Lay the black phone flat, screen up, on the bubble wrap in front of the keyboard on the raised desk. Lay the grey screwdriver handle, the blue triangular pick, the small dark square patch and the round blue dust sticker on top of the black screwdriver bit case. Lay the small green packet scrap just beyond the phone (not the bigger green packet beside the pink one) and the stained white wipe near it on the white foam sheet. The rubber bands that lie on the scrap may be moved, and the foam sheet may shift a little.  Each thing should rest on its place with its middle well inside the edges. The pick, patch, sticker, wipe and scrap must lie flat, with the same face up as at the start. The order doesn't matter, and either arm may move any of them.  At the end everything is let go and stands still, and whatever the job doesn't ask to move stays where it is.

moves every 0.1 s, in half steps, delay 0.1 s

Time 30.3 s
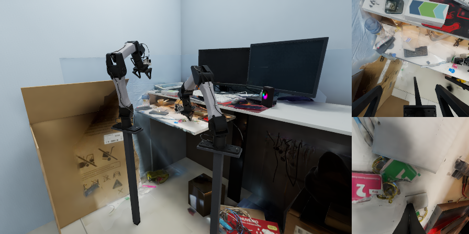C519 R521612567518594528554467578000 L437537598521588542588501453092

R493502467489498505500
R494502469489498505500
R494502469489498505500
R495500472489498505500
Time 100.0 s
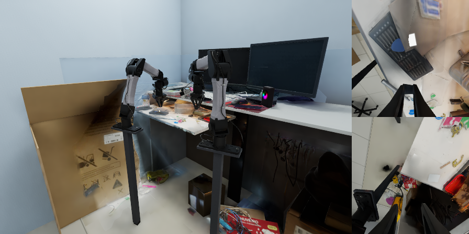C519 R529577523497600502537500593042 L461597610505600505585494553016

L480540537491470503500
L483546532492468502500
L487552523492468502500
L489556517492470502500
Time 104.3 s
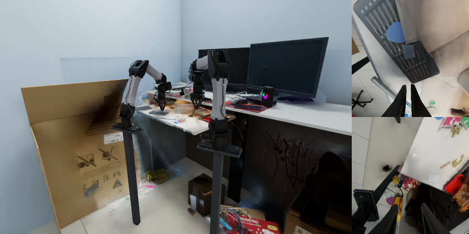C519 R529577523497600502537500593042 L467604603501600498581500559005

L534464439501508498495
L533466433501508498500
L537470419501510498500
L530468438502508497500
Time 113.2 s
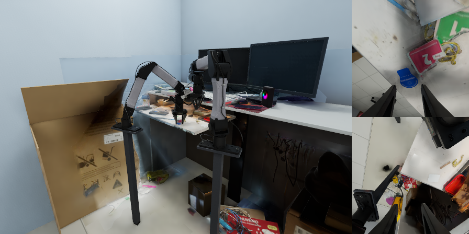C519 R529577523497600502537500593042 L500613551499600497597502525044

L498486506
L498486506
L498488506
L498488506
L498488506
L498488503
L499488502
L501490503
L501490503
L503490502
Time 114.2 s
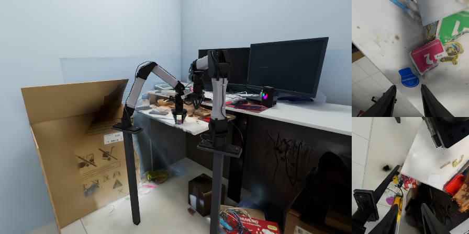C519 R529577523497600502537500593042 L499612551498600497597502525044

L503490502
L502492501
L502494501
hold
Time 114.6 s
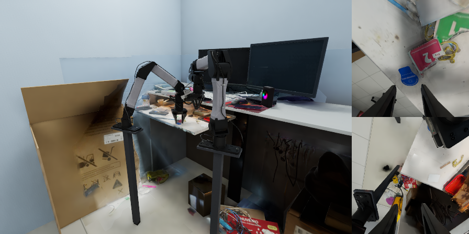C519 R529577523497600502537500593042 L500611551499600498597501525044

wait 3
L497504508500498500500
L498504513
L498508511
L498514511
L499518509
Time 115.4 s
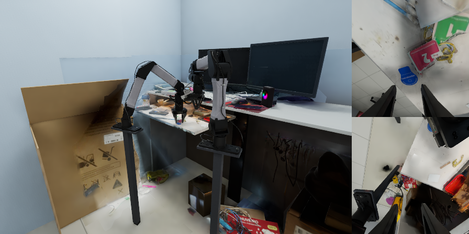C519 R529577523497600502537500593042 L500611552500600498597501525044

L498522506
L498526506
L498532506
L497532505
L495530504
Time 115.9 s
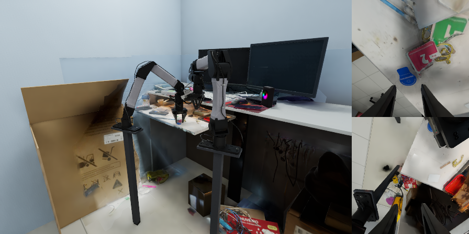C519 R529577523497600502537500593042 L500611552501600498597500525044

L494528506
L494528506
L494528506
L494528506
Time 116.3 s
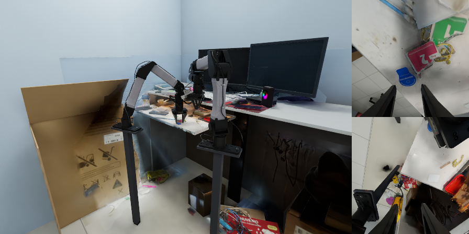C519 R529577523497600502537500593042 L500612552501600498597499526044

L493526503
L494522501
L496518499
L497512501
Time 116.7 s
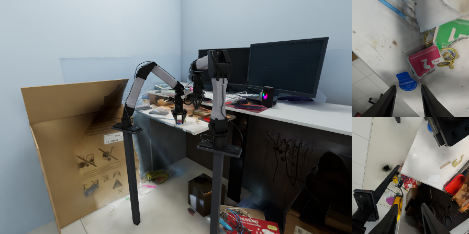C519 R529577523497600502537500593042 L500614553501600498597500526044

L497508501
L497508501
L498508499501498503495
L498508499499498504495
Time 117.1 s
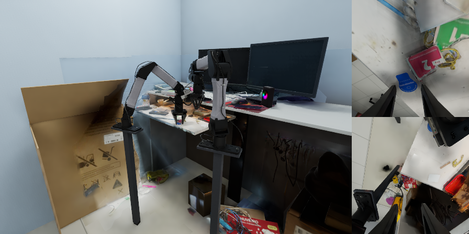C519 R529577523497600502537500593042 L500614553501600498597499525042

L496508499499498504492
L494508498499498504492
L494508498499498504492
L492508497499498504492
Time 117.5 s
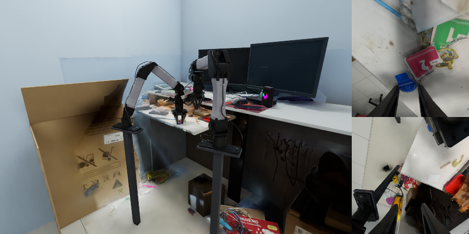C519 R529577523497600502537500593042 L500614553502600498597499525033

L492508497499498504492
L491508499498498506492
L491508499498498506495
L491508499498498506495
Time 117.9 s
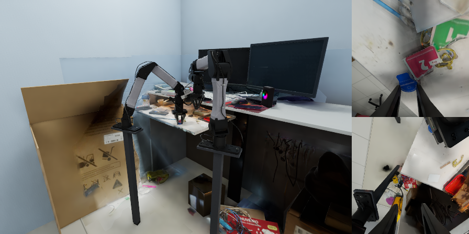C519 R529577523497600502537500593042 L501614553502600498597498525028

L492496497498498506506
L492484497
L491466499
L492448497
L494450498
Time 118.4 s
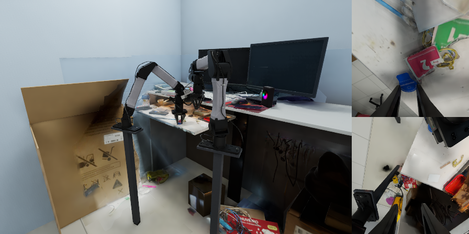C519 R529577523497600502537500593042 L500613553500600498597500526028

L498458499
L496466499
L498468499
L502468501
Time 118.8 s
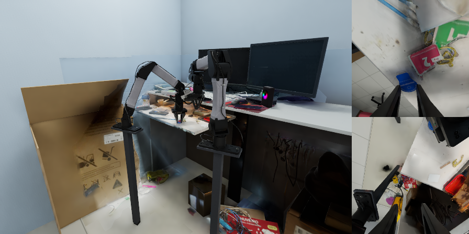C519 R529577523497600502537500593042 L499612552498600497597503526028

L503468499
L504470501
L503474499
L502478501
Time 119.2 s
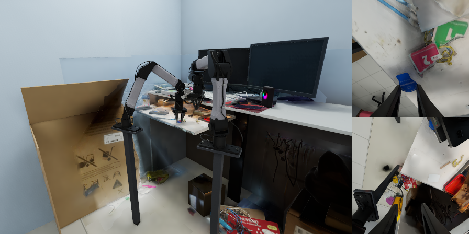C519 R529577523497600502537500593042 L499610552497600497597504526028

L503482499
L504488501
L504496501
hold
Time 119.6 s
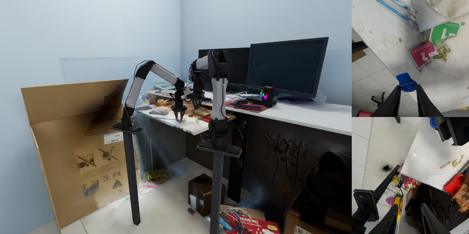C519 R529577523497600502537500593042 L499607552499600497597502526028

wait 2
L490488515501494498500
L477472530501488498500
L461466551500486500500
L446468563500486500500
L438476564499488504500
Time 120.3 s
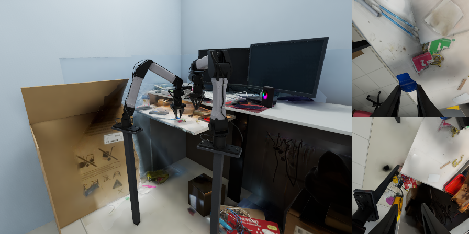C519 R529577523497600502537500593042 L496602560502600498594499535028

L453492538498498506500
L448500535497502508500
L442504540497502508500
L433502554498498506500
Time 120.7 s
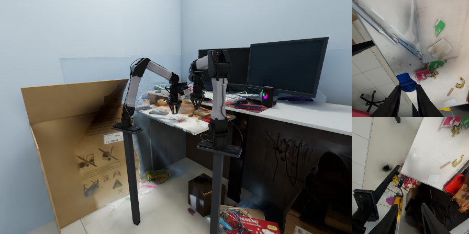C519 R529577523497600502537500593042 L491599568502600499592498540028

L442504540498500506500
L444504537497502505500
L444506540497502505500
L437508551496500507500
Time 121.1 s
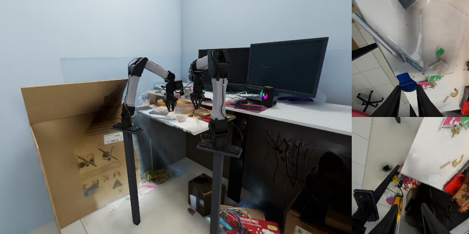C519 R529577523497600502537500593042 L483597579503600499589498546028

L446508538497502505500
L448508538497504505500
L451506541498504503500
L445506553498502503500
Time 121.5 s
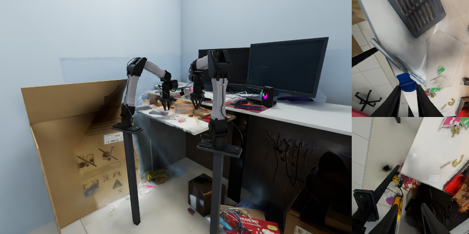C519 R529577523497600502537500593042 L475597586502600499587499550028

L454506544
L459506547498502503500
L461510551498502503500
L453512563498500503500
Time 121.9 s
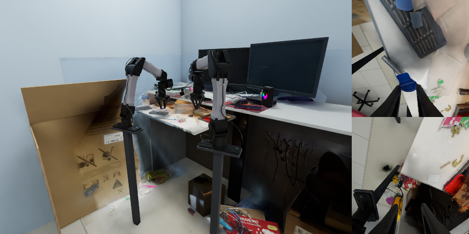C519 R529577523497600502537500593042 L467595596503600500584498554028

L459522547495500504500
L458532544491502506500
L459536547491502506500
L452536561492500504500
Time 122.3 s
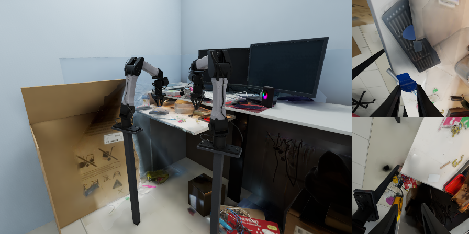C519 R529577523497600502537500593042 L460595604503600501581497559028

L459534547492502504500
L460538545492502504500
L463542545492502504500
L460546553492502504500
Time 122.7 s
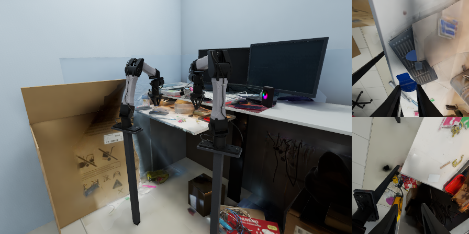C519 R529577523497600502537500593042 L452596615503600501578497563028

L464546543492500504500
L471550533492500504500
L483554522492502504500
L486556522492500504500
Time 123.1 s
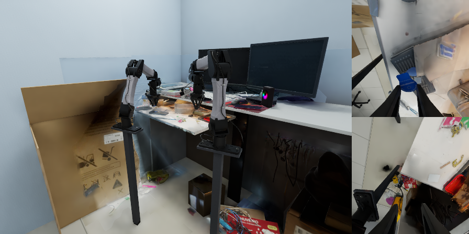C519 R529577523497600502537500593042 L447598621502600501575498566028

L486556522493500503500
L488548521
L495546518
L502546516
